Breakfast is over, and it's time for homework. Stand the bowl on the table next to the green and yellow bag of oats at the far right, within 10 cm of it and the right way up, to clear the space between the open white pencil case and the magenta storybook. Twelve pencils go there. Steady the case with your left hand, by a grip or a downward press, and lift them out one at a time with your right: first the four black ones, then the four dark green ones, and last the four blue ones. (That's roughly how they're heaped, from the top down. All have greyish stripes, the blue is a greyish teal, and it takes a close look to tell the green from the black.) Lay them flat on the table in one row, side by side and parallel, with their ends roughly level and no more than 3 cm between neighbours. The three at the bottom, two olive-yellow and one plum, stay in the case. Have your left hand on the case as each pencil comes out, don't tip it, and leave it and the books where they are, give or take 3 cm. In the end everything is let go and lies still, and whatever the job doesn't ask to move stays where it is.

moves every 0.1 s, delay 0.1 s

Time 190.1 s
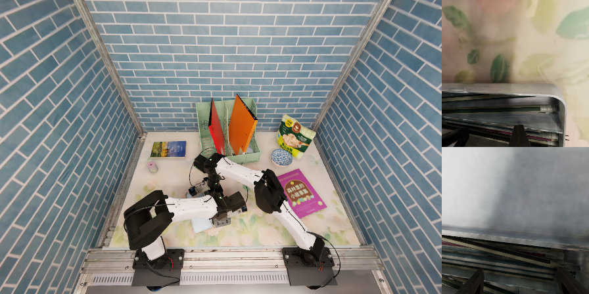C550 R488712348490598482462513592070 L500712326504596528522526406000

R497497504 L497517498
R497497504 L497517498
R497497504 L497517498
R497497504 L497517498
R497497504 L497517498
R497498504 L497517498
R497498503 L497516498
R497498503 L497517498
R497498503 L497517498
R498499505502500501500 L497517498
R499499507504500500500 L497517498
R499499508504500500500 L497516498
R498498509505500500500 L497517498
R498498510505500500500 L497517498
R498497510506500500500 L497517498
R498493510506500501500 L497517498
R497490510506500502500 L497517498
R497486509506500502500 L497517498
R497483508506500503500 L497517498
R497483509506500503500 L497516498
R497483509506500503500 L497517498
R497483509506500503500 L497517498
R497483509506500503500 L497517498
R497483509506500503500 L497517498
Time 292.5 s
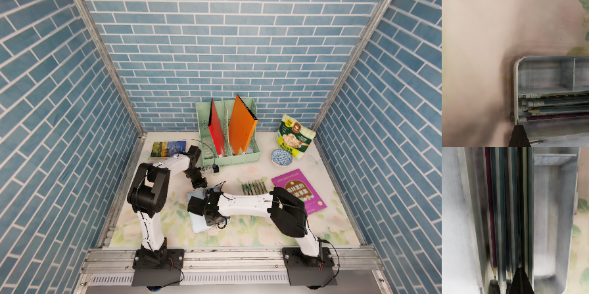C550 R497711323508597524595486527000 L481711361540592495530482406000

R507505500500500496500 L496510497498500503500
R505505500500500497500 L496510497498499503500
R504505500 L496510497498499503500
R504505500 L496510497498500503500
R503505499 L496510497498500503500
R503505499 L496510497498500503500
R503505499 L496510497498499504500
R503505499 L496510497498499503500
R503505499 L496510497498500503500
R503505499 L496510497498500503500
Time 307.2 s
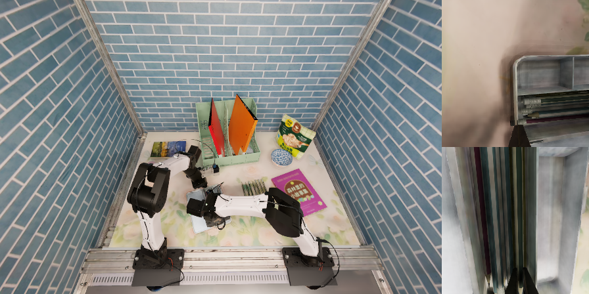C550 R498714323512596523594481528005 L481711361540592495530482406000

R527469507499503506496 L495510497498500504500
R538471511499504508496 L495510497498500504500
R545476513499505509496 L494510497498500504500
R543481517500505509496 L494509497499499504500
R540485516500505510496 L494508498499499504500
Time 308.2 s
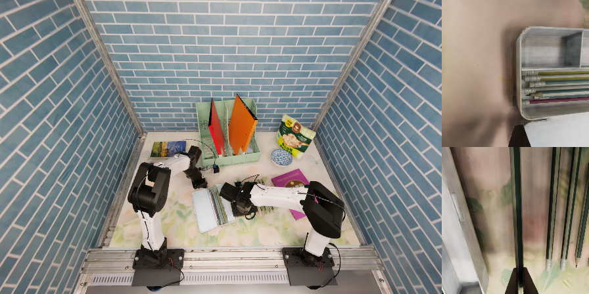C550 R527712329505598517598492516005 L481712361540591495530481406000

R508493509502499510496 L495507497499499503500
R499494508503498509496 L495507498499499503500
R494495507503497509496 L495507498499500504500
R494497506503497507496 L495507498499500504500
R495496506503498506496 L495507498499500504500
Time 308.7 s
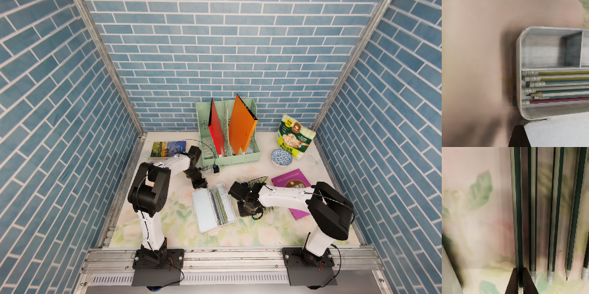C550 R532715330502599515599496515005 L481712361540591495530481406000

R494495506503498506496 L495507497499500503500
R494496505503498505496 L495507497499499503500
R495498505502498505496 L495507497499499503500
R494499505502498504496 L495507497499499504500
R495497504502498504496 L495507498499500504500
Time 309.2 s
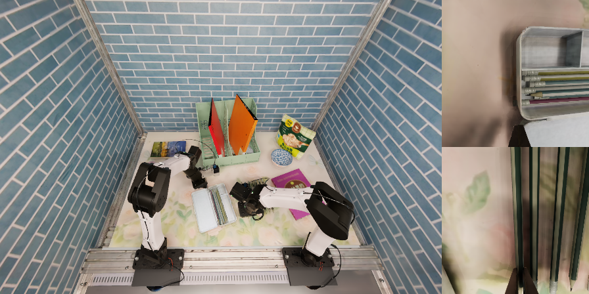C550 R532717331500599516599498515005 L481712361540591495530481406000

R495497504502498504496 L495507498499500503500
R495497504502499504496 L495507497499500503500
R495497504502499504496 L495507497499499503500
R495497504502499504496 L495507497499499504500
R495497504502499504496 L495507498499499504500
R495497504502499504496 L495507498499500503500
R495497504502499504496 L495507497499500503500
R495497504502499504496 L495507497499500503500
R495497504502499504496 L495507498499499504500
R495497504502499504496 L495507498499499504500
R495497504502499504496 L495507498499500504500
R495497504502499504496 L495507497499500503500
R494495504502499504496 L496503498500500503500
R494494505503499505496 L496499500501500502500
R494493505503499505496 L496494501503499502500
R493492505503499505496 L496490502504499502500
R493492505503499505496 L496489502505499502500
R493492505503499505496 L496486503505500501500
R493492505503499505496 L496484503506499501500
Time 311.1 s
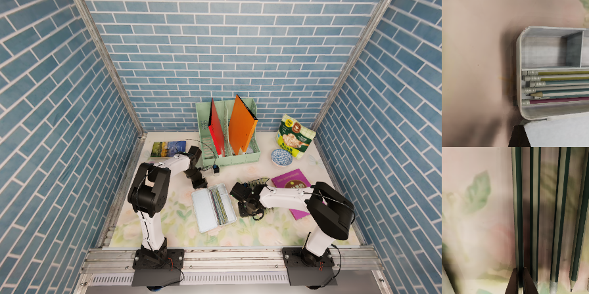C550 R532717331499599517599498516005 L481712361539592495530482406000

R493492505503499505496 L497481504506499500500
R493492505503499505496 L497480504507499500500
R493492505503499505496 L499477506507499499500
R495493504502499504496 L500474507508500498500
R498493502 L501475508508500498500
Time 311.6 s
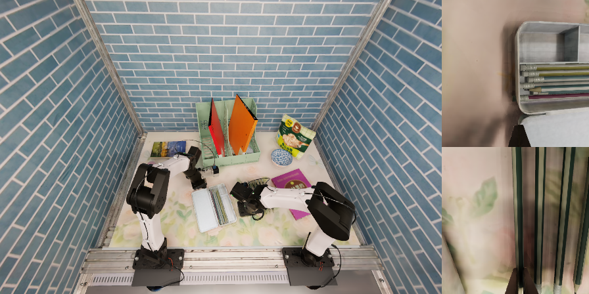C550 R530716332495598519599501516005 L480711360538592496531483406000

R500495500 L501475508508500498500
R501498499 L502476508508499498500
R502500498 L502477508507499498500
R502500498 L502477508507500497500
R502500499 L502478508507500497500
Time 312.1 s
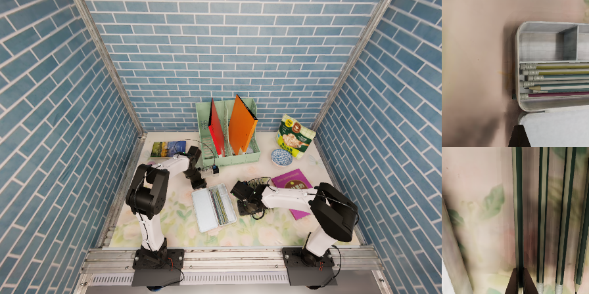C550 R530715332494598519599503517005 L480709361538593498530485406000

R502500499 L502480508507500497500
L502486507505499498500
L501493505
L501498504
L501499504
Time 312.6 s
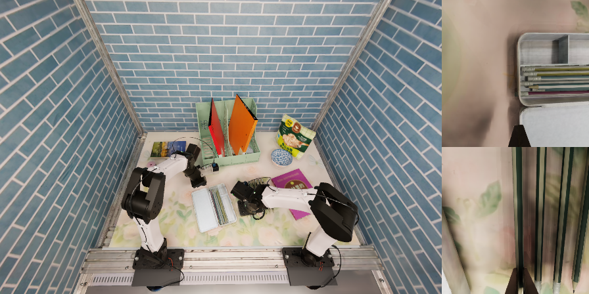C550 R531715332495598519599502517005 L480705362539592502530489405000

L501499504
L501499503
L501499503
L501500502
hold
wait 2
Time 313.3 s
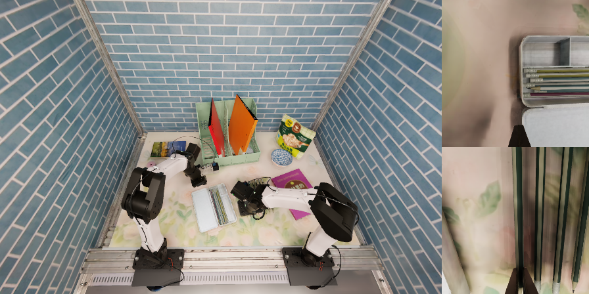C550 R531715332495598519599502517005 L481705362540592503531490405000

hold
R500501500
R500503500499500499496
R501504499
R501506499499500498496
R501506499
R501506499
R501506499
R501506499
R501505499
R501503499
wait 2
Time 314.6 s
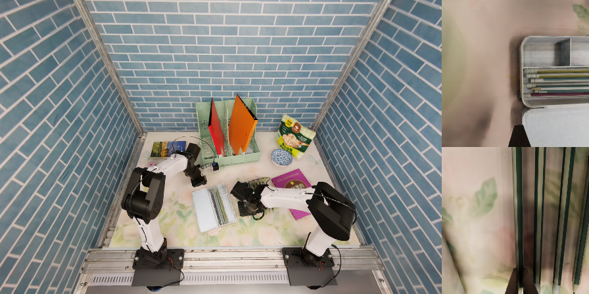C550 R531717332496598518599501517005 L481705362540592503531490405000

hold
R500500501500500500514 L500500501500502500500
R500500501500500500506 L499500503500504500500
R497492502 L499500505500505500500
R495484503501500501500 L498501504500506500500
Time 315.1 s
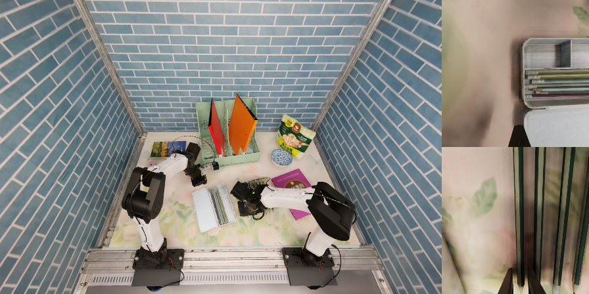C550 R531716332497598518599501517011 L481704364540591504529491405000

R494474503 L496502502500506501500
R497468502 L495502502499506501500
R493471502507498502506 L495502502499507501500
R488477502513497504506 L495502503499507501500
R482487503518495505507 L495502501499507501500
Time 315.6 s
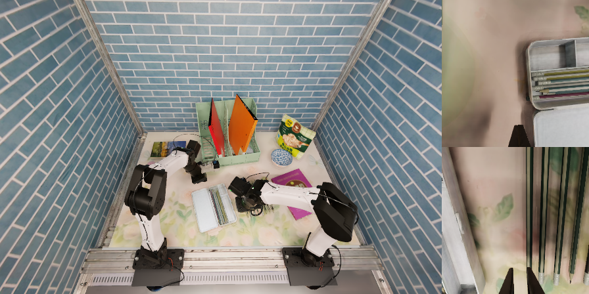C550 R527708334494597522598502519016 L481704367540591502523492403000

R480494506520495505500 L495502500499506501500
R485497509517498505500 L496503499499505500500
R484495511516499506500 L496503498499504500500
R485494512515499506500 L496503497498503500500
R485495510514499506500 L497503497
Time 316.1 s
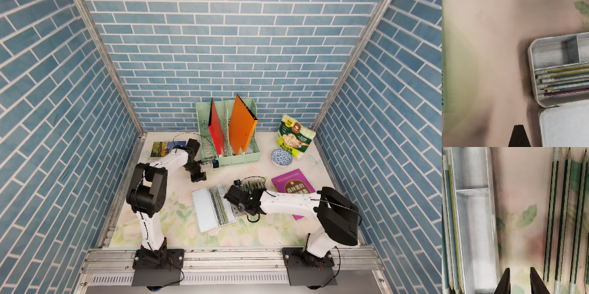C550 R520707335488591540596501526019 L480704368541591501518493402000

R487496508512499505500 L497502497
R491497507510499504500 L497502497
R492500506509499503500 L497502497
R494504505508499503500 L498501498
R493506505508499502500
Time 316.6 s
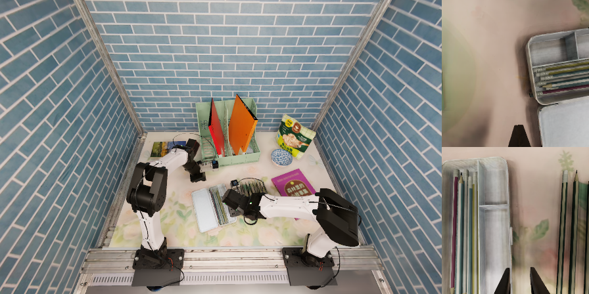C550 R516707336483586548596503528019 L480705367540591499517492402000

R495506504507499502500
R496503504505499501500
R498501503504499501500
R499500503503500501500
R500501502
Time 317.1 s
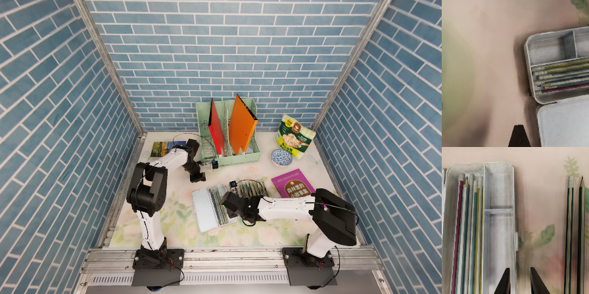C550 R514708337482584552596503529019 L480705367540591499517491402000

R501502501
R501502500
hold
hold
hold
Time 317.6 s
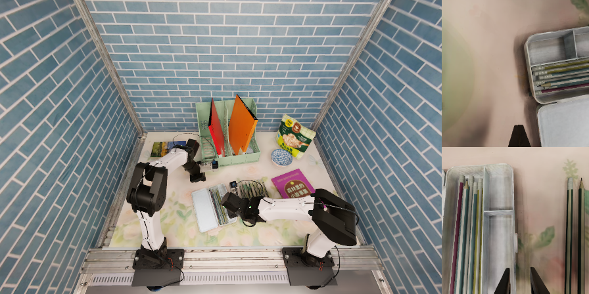C550 R515708337482583553596503529019 L480705367540591499517491402000

hold
hold
R497503501500500501500
R493505503501500502500
R493505503
R495507502
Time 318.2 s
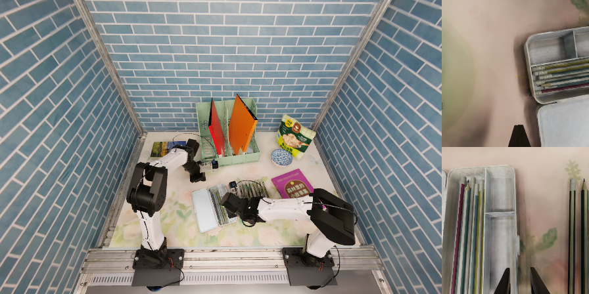C550 R514710338481582553596503529019 L480705367540591499517491402000

R497507502500500500500
R497509501
R498507501
R499506501499500499500
R500506500
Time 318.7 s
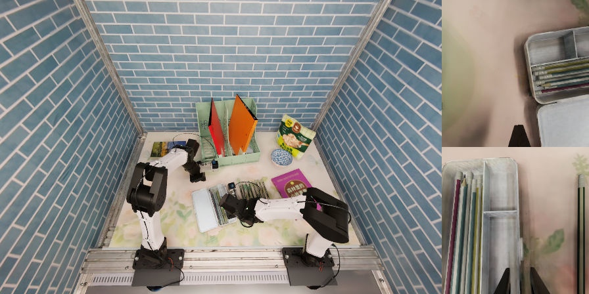C550 R513712338481583553596503529019 L480705367540591499517491402000

R501507500499500498500
R500505500499500499481
R500503500499500499481
R500501501499500500493
hold
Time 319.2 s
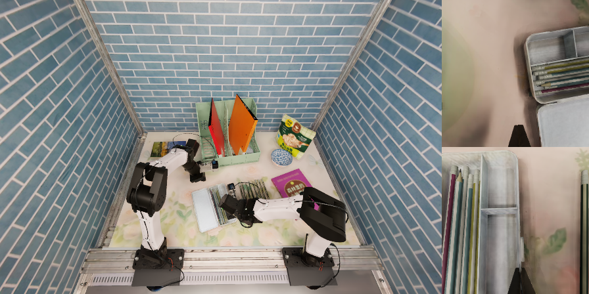C550 R513714338483583553596501529001 L480705367540591499517491402000

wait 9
R498500499
R497500499
R495500499499501500499
R493500499
R491500499500503500499
R489500498500504501499
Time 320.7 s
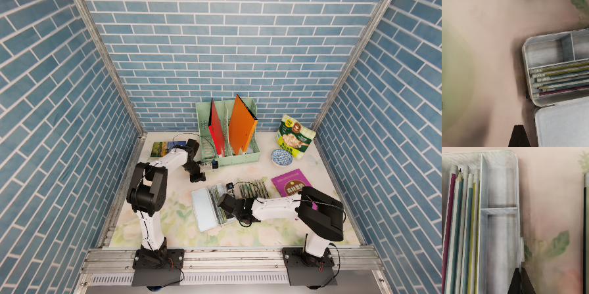C550 R512714339484583553596501529002 L480705367540591499517491402000

R487499498500505501499
R486499497500506501499
R486499497500506501499
R487499497500506501499
R491500497500505501499
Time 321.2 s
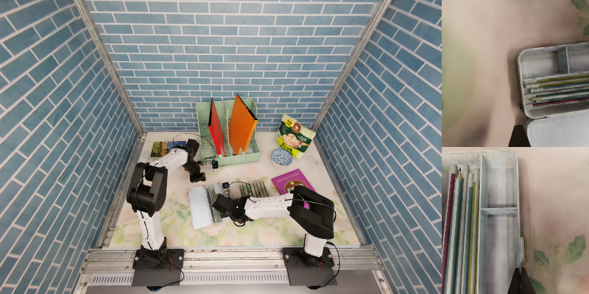C550 R506714339486584553597501524002 L480705367540591499517491402000

R492500497500504501499
R492500497500504501499
R492500497500504501499
R491500498500504501499
R492500497500504501499
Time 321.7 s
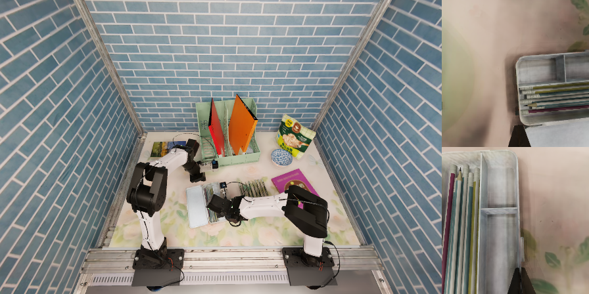C550 R503714339488584554598501520002 L480705367540591499517491402000

R493500497500503501499
R495500497
R497500497
R497500497
R497500497
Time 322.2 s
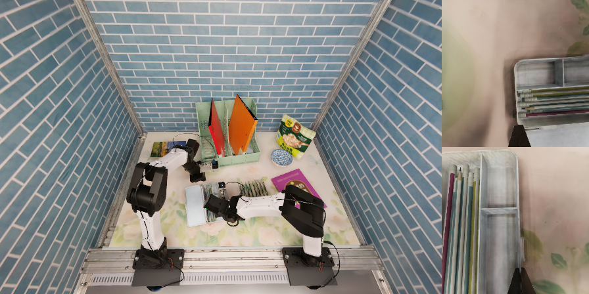C550 R502714339489584554598501519002 L480705367540591499517492402000

R497500497
R498500497
R498500497
R498500498
hold
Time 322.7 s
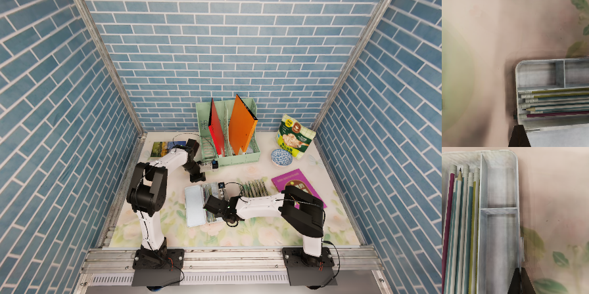C550 R501714339489583554598501518002 L480705367540591499517492402000

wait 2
L499504500499499501500
L498508500
L498512499497499501500
L497514499496499502500
L497514497495499502500
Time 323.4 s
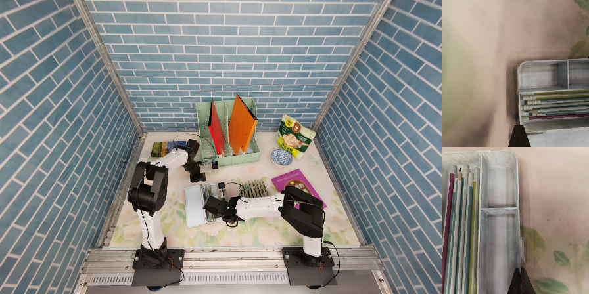C550 R501714339489583554598501518002 L479707367540592498517490402000

L497513497496499502500
L498509498497499501500
L498508498497499501500
R500500500500500500514 L497508497497499501500
R500500500500500500509 L498508496497499501500
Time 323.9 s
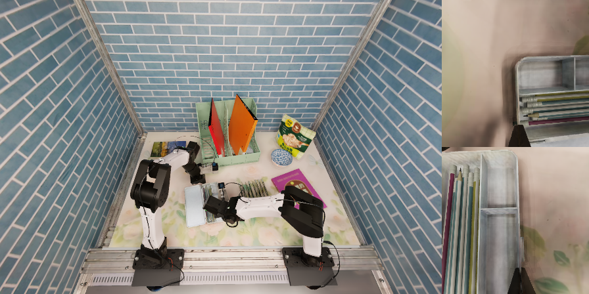C550 R501714338489584554598501518004 L479711366539592494517486403000

R499492501501500500506 L498508496497499501500
R499482504 L498509495496500502500
R499474504 L498509495496500502500
R501470504 L498509495496500502500
R488470505505502502500 L498509495497500502500
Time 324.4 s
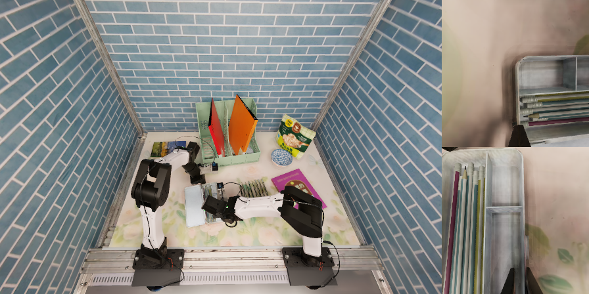C550 R500713338490585552598501518010 L479711366539592493518485403000

R476470507507502505500 L498509495497500502500
R475473508508502505500 L497509495497500502500
R478485510508503503500 L497509495497500502500
R486496510508504500500 L497509495497500502500
R487499511508504500500 L497508495497500502500
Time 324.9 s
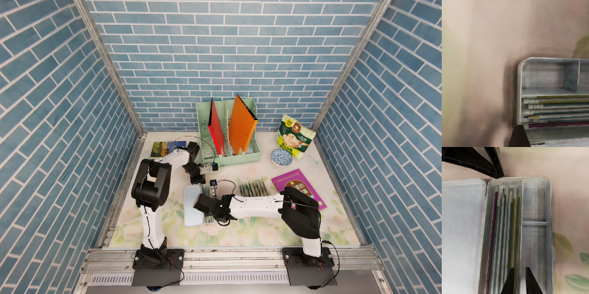C550 R489707338484581556598507518010 L479711366540592493518485403000

R488496510508503500500 L497508495497500502500
R489492511508503501500 L497508495498500502500
R493490511507503501500 L497508495498500502500
R496493509506503501500 L497508495498500502500
R497496507505503501500 L497508495498500502500
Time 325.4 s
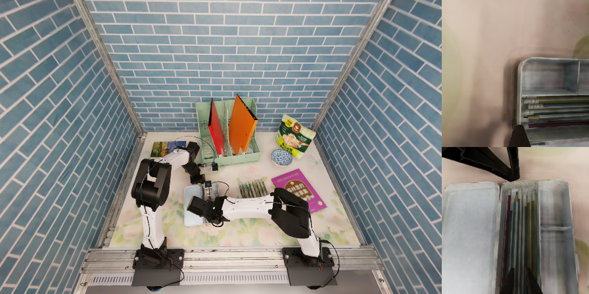C550 R484708339484579559598507517010 L479711366540591493518485403000

R497499507505503500500 L497508495498500502500
R496499506505502500500 L497508495498500502500
R495498507506502501500 L497508495498500502500
R497496507506502501500 L497508495498500502500
R498494508506502501500 L497508495498500502500
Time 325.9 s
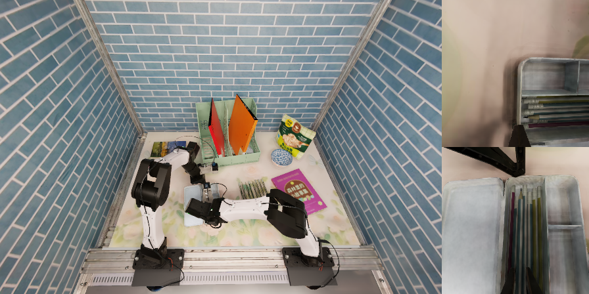C550 R482710339484579560598507517010 L479711366540591493518485403000

R500493508505503501500 L497508495498500502500
R501492508505503500500 L497508495498500502500
R501492508505502500500 L497508495498500502500
R502493508504502500500 L497508495498500502500
R502494507504502500500 L497508495498500502500
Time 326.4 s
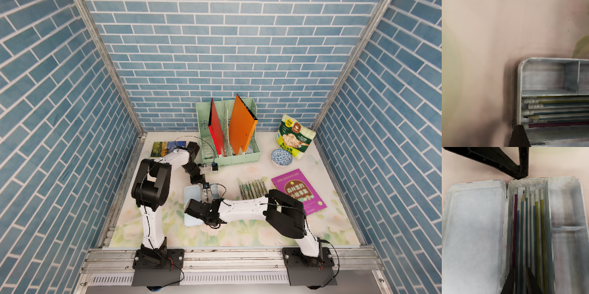C550 R482710339484577562598507516010 L479711366540591493518485403000

R502495505 L497508495498500502500
R501496504 L497508495498500502500
R501497502 L497508495498500502500
R500498501 L497508495498500503500
L497508495498500502500
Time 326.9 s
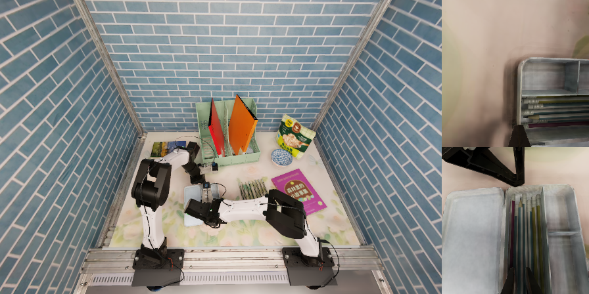C550 R482709340485575564599506515010 L479711366540591493518485403000

L497508495498500502500
L497508495498500502500
R499500502499501499500 L497508495498500502500
R498502504498503498500 L497508495498500502500
R498502504498503498500 L497508495498500502500
R502510504498503496500 L497508495498500502500
R507517503498503494500 L497508495498500503500
R507519504498503494500 L497508495498500503500
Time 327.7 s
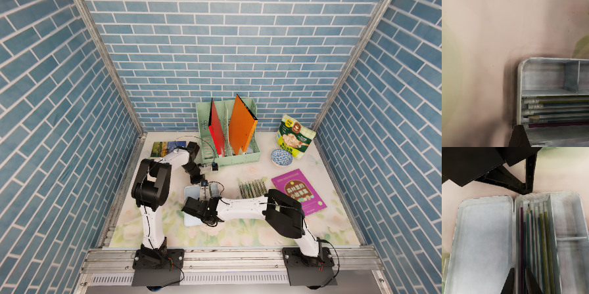C550 R479707342485575564599508514010 L479711366540591493518485403000

R506518504498503495500 L497508495498500502500
R506513503498502496500 L497508495498500502500
R506510502499502497500 L497508495498500502500
R506508501499501497500 L497508495498500502500
R505508501499501497500 L497508495498500502500
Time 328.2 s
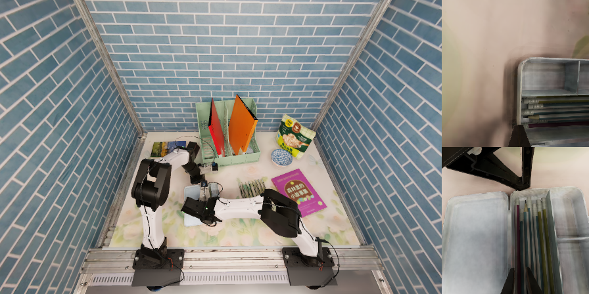C550 R480710342488576564599506512010 L479711366540591493518485403000

R505508501499501497500 L497508495498500502500
R505508501499501497500 L497508495498500502500
R505507501499501497500 L497508495498500502500
R504505501 L497508495498500502500
R502502500 L497508495498500502500
L497508495498500502500
L497508495498500502500
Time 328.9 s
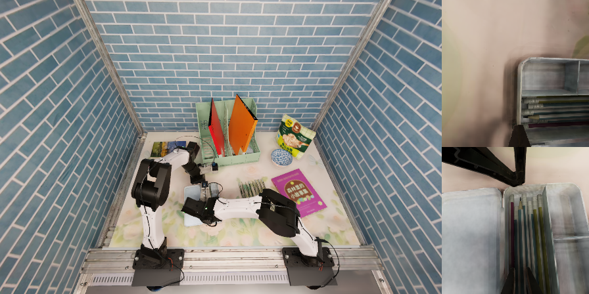C550 R481712343490577563599503511010 L479711366540591493518485403000

L497508495498500503500
L497508495498500502500
R500503500 L497508495498500502500
R501506500500500499500 L497508495498500502500
R501507499 L497508495498500503500
R501508499499500498500 L497508495498500502500
R502508499 L497508495498500502500
R501506499 L497508495498500503500
